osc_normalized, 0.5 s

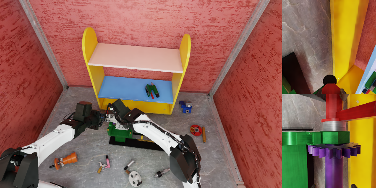R 376 74 164, 51 27 -82, 85 -6 52, 39. L 397 185 144, 65 -33 -68, 71 -5 70, 20. Camera -60 -33 882, 66 0 -75, 4 -100 3

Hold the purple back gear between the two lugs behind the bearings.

[-0.002, 0.003, -0.006, -0.007, -0.003, -0.008, 0.17, 0.004, 0.031, -0.002, 0.005, 0.000, 0.004, 1.00]
